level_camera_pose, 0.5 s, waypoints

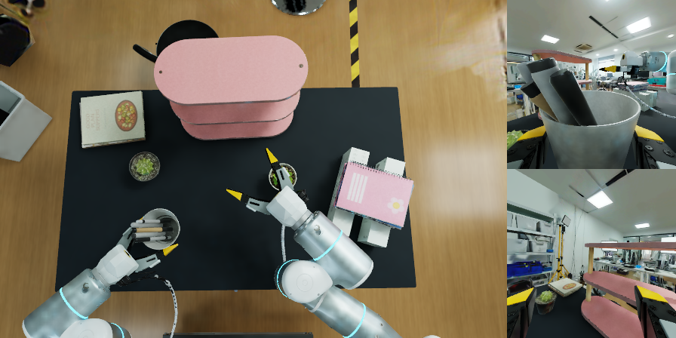R -20 935 174, -73 -3 69, 69 -6 72, 139. L -267 1039 13, 72 19 67, 68 0 -73, 109. Camera 1207, 0 98 18, 100 0 0
R495734293427497569569494572139 L433760253572519567568500427109

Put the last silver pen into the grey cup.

R523768287461516591592501540139 L433760253572519567568500427069
